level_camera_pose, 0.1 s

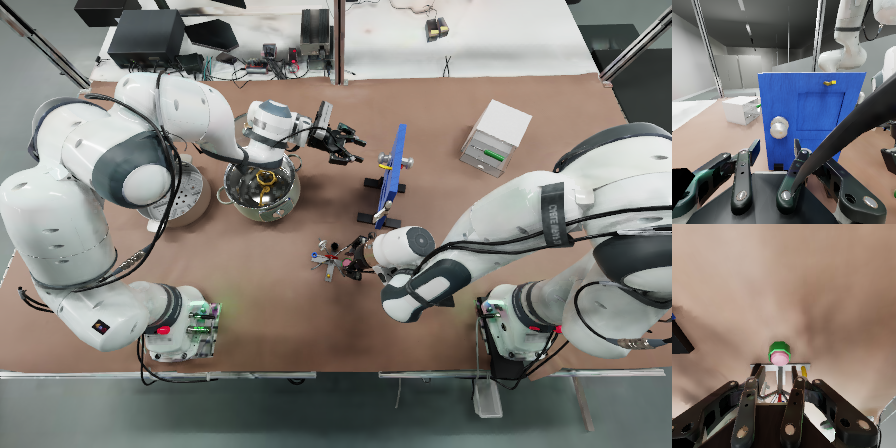R 29 877 192, -43 90 7, -18 0 -98, 42. L 76 730 514, 94 28 -20, -20 0 -98, 56. Camera 935, -1 94 35, 100 1 0
R507719298457590507482500402042 L519683379594528480480500402056

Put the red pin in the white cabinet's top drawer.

R510707297458590507482500402041
